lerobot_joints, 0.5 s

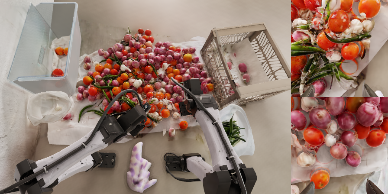R joints 8 78 60 -62 15 -7, 263 -240 127, 21 -23 -95, 19 -94 27, 65. L joints -51 70 52 -49 -6 -5, 190 27 131, 34 -25 -90, -68 -73 -6, 58. Camera 53 -13 837, 34 0 -94, 4 -100 1
{"right_j1.pos": 7.5, "right_j2.pos": 77.9, "right_j3.pos": 60.3, "right_j4.pos": -61.9, "right_j5.pos": 15.3, "right_j6.pos": -6.5, "right_grip.pos": 71, "left_j1.pos": -50.6, "left_j2.pos": 69.6, "left_j3.pos": 52.2, "left_j4.pos": -48.5, "left_j5.pos": -5.6, "left_j6.pos": -5.5, "left_grip.pos": 63}

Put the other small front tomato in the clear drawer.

{"right_j1.pos": 8.1, "right_j2.pos": 76.1, "right_j3.pos": 53.9, "right_j4.pos": -57.0, "right_j5.pos": 16.1, "right_j6.pos": -9.0, "right_grip.pos": 70, "left_j1.pos": -53.1, "left_j2.pos": 72.0, "left_j3.pos": 47.0, "left_j4.pos": -40.6, "left_j5.pos": -4.4, "left_j6.pos": -5.5, "left_grip.pos": 64}
